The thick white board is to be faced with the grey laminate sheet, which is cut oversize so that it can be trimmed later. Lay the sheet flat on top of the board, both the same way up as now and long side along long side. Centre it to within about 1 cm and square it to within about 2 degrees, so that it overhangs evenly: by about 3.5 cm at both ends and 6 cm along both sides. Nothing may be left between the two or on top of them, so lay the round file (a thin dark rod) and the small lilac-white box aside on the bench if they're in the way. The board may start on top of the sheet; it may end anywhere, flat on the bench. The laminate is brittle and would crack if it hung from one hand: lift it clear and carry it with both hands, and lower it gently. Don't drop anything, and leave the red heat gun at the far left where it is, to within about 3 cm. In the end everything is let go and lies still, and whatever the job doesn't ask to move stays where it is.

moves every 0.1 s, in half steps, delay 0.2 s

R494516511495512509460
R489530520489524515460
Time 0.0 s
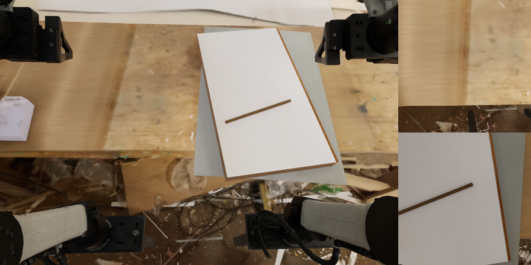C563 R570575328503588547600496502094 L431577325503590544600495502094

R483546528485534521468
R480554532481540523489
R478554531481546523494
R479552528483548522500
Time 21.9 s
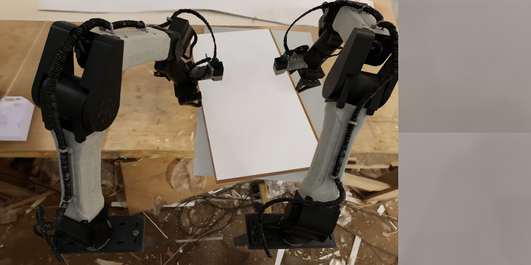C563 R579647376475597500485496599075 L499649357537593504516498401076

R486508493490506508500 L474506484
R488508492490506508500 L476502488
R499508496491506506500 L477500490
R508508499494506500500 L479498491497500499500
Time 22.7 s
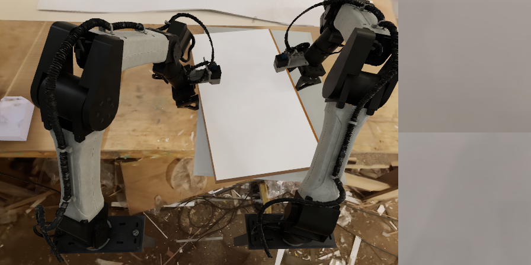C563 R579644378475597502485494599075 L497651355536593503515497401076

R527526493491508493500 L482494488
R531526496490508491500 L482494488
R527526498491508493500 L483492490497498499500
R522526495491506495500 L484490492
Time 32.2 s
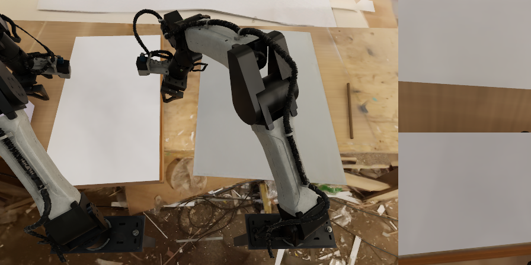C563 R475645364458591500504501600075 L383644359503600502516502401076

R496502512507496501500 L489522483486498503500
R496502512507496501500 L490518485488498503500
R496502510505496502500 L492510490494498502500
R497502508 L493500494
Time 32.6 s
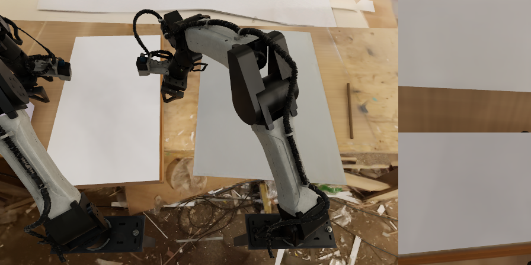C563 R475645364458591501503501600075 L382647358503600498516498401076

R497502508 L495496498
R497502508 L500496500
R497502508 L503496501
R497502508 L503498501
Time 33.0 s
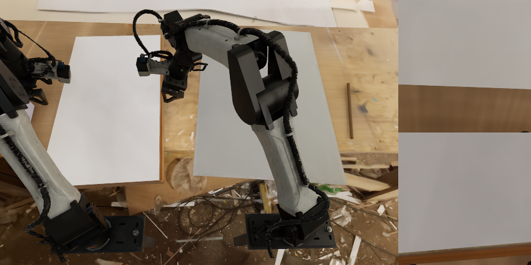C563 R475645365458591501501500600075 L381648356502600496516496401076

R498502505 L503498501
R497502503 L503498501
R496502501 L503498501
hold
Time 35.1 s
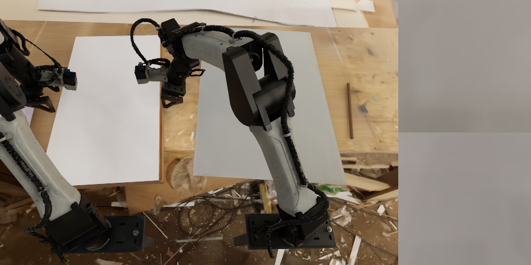C563 R473649362458591499495498600075 L387650351507600494515493401076

R367436465508480540500 L510492504501500491500
R374440467508480540500 L514494507501500491500
R383444467505480539500 L524498506500500489500
R408456470502484532500 L522500506501500491500
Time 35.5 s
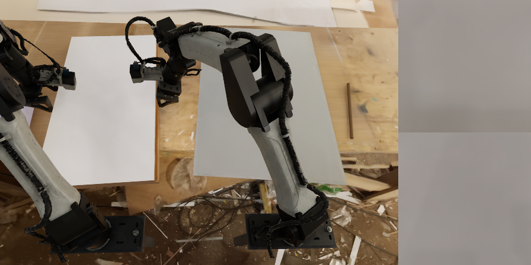C563 R469647362455589500493496600075 L385650351505600495515494401076

R425466474502488525500 L514500507500500494500
R448474478500492515500 L507500508500500496500
R467484481497496510500 L501500508501500497500
R468484480497496510500 L503500507
R482490481497498503500 L497498510502498499500
R495496483495500498500 L493498509503498501500
R505500485495502493500 L490498508
R509502485494504491500 L490498508501498504500
R514498486495504493500 L485496510501496504500
R519496488495504493500 L478496511501492504500
R521496487495502493500 L476494510501490504500
R527492487495502493500 L472494505501492502500
R533484485495502493500 L469494497498494501500
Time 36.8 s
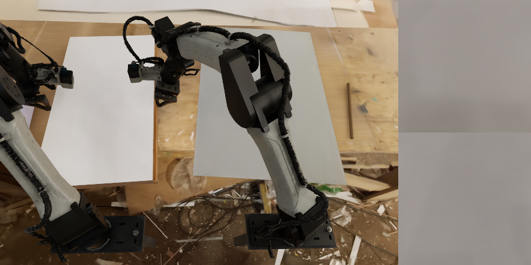C563 R468647362455589501493496600075 L384648353504600497516496401076

R533486485495502493500 L474498493496496500500
R530486484495502493500 L485508491492498497500
R525484481496500495500 L497518488490500496500
R520482481496500495500 L501522487490500496500
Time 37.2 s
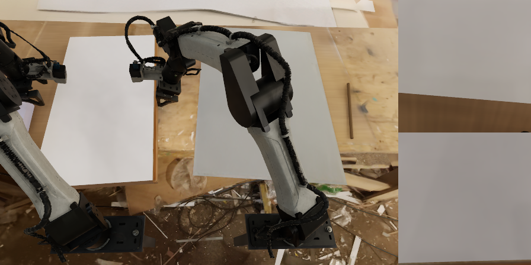C563 R470647363455589500494496600075 L380645354501600501520501402076

R519482482 L502524488490500496500
R519482482 L502524488490500496500
R516480485 L501522491491500495500
R510476492 L499516492493500499500
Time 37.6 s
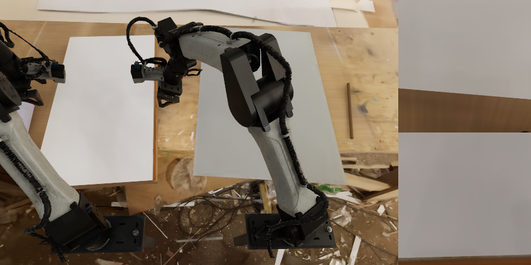C563 R471648362456590499494498600075 L380645354502600500520500402076

R504474500 L498506494
R501482504 L497498497
R501496502 L497498499
R502506499
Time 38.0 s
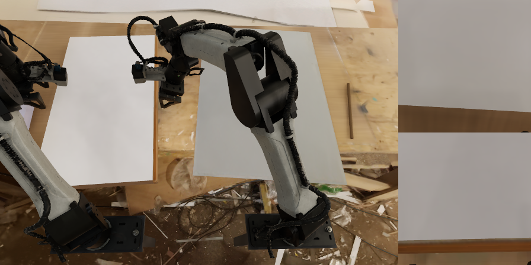C563 R472645360457590498494499600075 L380647353504600496520496402076

R502508499
R500508500
R500508500
R500508500
R500508500
R500506500
R500506500
R500506500
R527474504497502499468 L509458505502496499468
R556442510497506499468 L518418508504492499468
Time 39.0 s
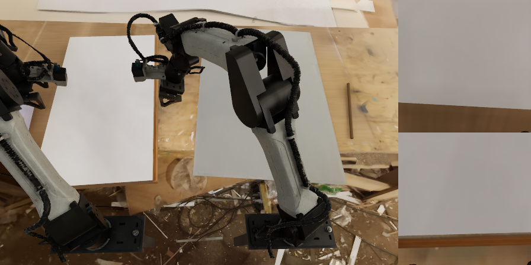C563 R473644360457590499494498600075 L380647353503600496520496402076

R581440515495512498483 L542412513507482495483
R590436520496516500500 L571424515508474493500
R587444517496516501500 L593438512509468490500
R583462503494516500500 L613442517512468487500
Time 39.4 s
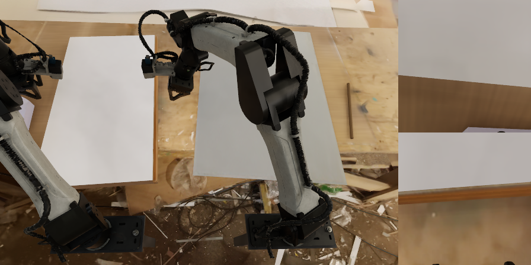C563 R482642363459591498499502600044 L379641353502600497524497403045

R582478495491516499500 L616444520516466485500
R581482493490518502500 L607448526520462485500
R580478496493518503500 L600454524520460485500
R580472496493520503500 L600456524522460485500
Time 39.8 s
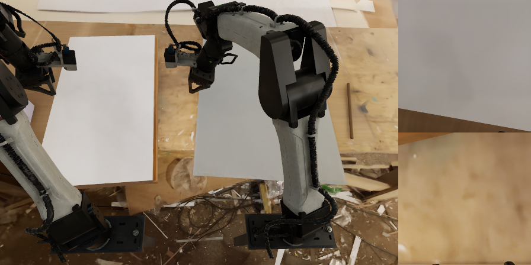C563 R498639365461592499510505599044 L394636353507600497537495407045

R579470494493520505500 L601458522522462485500
R548470491496512506500 L574462524521472487500
R548474485494512507500 L574462522520472485500
R553474481492514507500 L578464516519470484500
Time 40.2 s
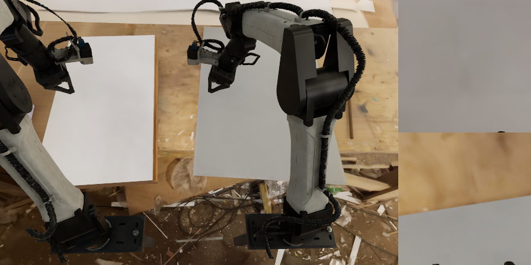C563 R513639366462593500522509597044 L408633352511599501551495414045

R566476476490518506500 L595466507519468482500
R546474481494514507500 L579464514519476484500
R550472480494514507500 L579462514521476483500
R550474473492516507500 L579466509518472480500
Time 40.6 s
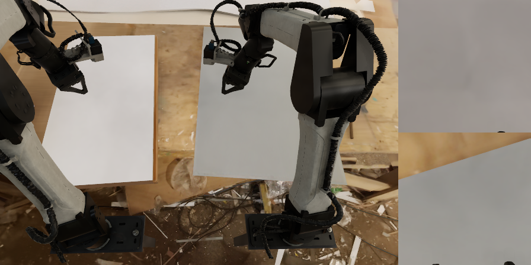C563 R525639364462593499531513594044 L418631350515599504562493422045

R562476466490518508500 L593470495514470477500
R545476473494514507500 L578468505516478481500
R546476471495516509500 L577468503518476480500
R547476466493518509500 L577470499517474478500
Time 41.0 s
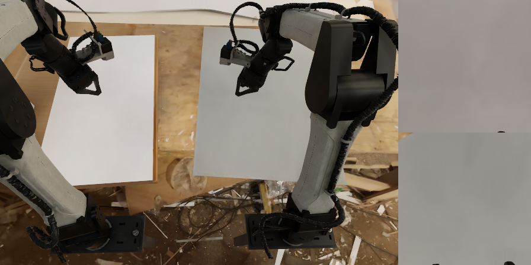C563 R536639361462593499541517590044 L428630347520598507570491429045

R556476458491520510500 L590474487514472475500
R542476470495516509500 L573470499515480479500
R542478466493516509500 L571472499514478477500
R542478459491518510500 L573474494514476475500
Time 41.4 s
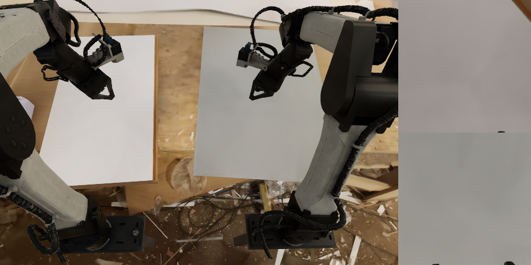C563 R547639357461592500550521584044 L438630342525596509577486438045

R553480449489522511500 L586478478510474470500
R538478461491518510500 L572474491512480476500
R541480462493518509500 L568474492511480474500
R543482463492518512500 L570478487510478472500
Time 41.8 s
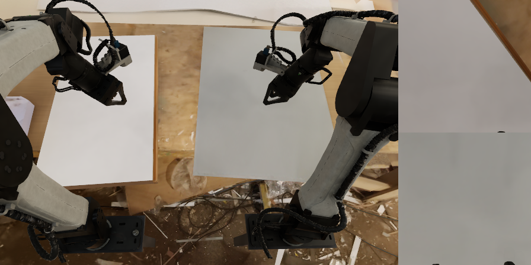C563 R557639351460592500559525577044 L447629337531595511582480447045

R553484455490522513500 L581484472507476469500
R540482466492518512500 L567480484509482475500
R540484466492518512500 L564478487508482473500
R540484465493518514500 L564482483508480471500
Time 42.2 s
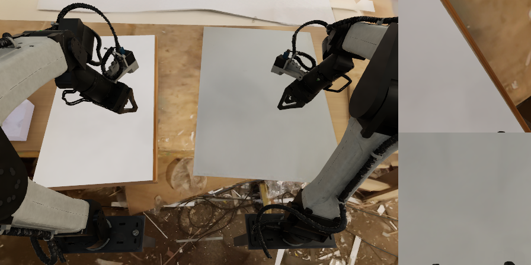C563 R568639347458591502567530568044 L455630331536592512585472456045

R551486460491522515500 L575488466504478468500
R539488467493518514500 L563482479507484474500
R535490464491518515500 L560480482506484472500
R536494462490518517500 L559484481505482470500
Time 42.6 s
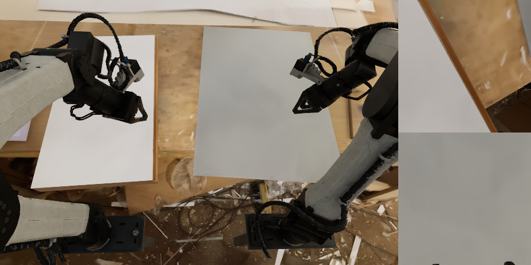C563 R579639342457590505574533558044 L462631324542590512587464466045

R547496455489522520500 L566492460500482468500
R535498464490518517500 L555486476503486471500
R533500463490518519500 L554484478503486471500
R534504462491518521500 L555488476501484470500
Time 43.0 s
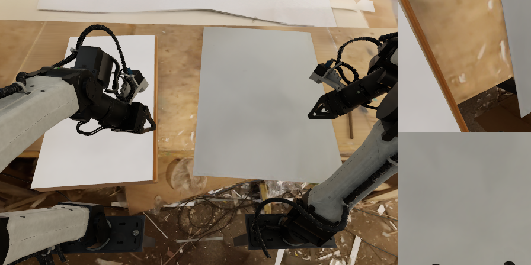C563 R589638336455589508580536548044 L469633317548587512586456476045

R544504454490522523500 L561494458497484467500
R533504465490518519500 L552488473500490472500
R531500464493518520500 L548490474499488470500
R529498460494520522500 L549492472496488469500
